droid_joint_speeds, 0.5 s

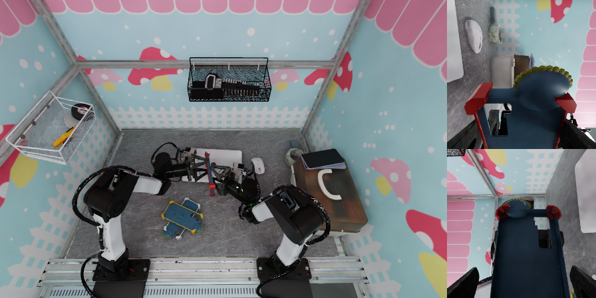R joints 32 98 25 74 -20 90, 327 -36 179, 62 78 1, 1 1 -100, 99. L joints -24 114 51 62 57 -90, 368 -7 173, 17 -98 -1, 2 -1 100, 79. Camera -115 -71 896, 63 -1 -78, -1 -100 1

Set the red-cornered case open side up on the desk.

[0.01, 0.00, 0.00, 0.00, 0.00, 0.00, 0.01, 0.00, 0.00, 0.00, 0.00, 0.00, 0.00, 0.28]
